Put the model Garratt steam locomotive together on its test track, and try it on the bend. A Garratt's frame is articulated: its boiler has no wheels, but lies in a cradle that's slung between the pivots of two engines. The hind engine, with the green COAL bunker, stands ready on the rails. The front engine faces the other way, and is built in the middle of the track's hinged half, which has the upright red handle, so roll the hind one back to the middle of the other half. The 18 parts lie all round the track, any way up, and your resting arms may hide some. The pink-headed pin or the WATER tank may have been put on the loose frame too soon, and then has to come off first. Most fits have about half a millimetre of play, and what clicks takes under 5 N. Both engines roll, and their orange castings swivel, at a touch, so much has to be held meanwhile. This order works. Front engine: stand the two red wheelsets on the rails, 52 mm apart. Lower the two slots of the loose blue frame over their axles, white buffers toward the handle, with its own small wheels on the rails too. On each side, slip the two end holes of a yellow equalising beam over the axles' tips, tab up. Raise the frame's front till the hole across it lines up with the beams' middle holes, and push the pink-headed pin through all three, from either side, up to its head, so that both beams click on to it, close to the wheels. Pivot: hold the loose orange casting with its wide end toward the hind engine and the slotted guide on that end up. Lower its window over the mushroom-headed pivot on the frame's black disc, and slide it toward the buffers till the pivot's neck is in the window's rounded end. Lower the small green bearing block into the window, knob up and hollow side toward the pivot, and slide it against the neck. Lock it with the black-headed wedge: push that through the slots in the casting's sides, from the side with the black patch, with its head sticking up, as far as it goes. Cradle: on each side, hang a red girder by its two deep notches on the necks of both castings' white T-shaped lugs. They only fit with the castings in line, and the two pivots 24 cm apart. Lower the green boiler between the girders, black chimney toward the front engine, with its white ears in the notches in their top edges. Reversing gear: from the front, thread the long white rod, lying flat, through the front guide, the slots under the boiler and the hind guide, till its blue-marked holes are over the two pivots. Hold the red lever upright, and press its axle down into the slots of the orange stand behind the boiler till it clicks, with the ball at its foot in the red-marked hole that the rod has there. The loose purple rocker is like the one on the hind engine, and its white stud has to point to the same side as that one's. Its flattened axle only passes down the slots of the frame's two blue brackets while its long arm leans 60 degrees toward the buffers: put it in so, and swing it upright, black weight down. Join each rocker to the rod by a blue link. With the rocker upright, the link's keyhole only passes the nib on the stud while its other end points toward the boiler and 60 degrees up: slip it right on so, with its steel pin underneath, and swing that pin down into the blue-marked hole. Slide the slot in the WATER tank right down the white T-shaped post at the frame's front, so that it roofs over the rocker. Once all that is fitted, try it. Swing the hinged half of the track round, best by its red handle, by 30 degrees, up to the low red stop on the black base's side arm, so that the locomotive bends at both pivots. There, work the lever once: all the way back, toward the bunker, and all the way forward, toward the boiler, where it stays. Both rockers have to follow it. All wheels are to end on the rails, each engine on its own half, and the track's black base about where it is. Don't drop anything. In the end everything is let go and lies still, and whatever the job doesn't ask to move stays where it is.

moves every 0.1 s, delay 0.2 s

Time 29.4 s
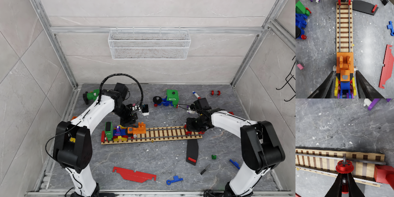C550 R558713371476593526597523505012 L485684365553585503508499400046

R501503500
R501506500
R501507500499501500490
R501505501
R501502501
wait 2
R500500500500501500522
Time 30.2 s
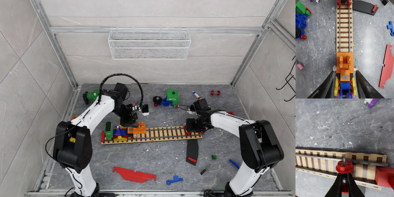C550 R558715371476594526597524505012 L485684365553585503508499400046

R500500500500501500522
R500500500500501499518
hold
hold
hold
hold
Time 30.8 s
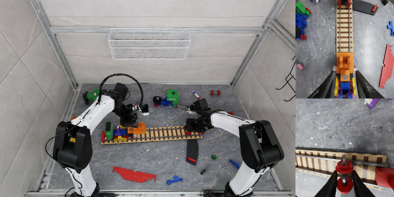C550 R558715371476593526597524504033 L485684365553585503508499400046

hold
R503498499
R504495498
R506487496
R506480494
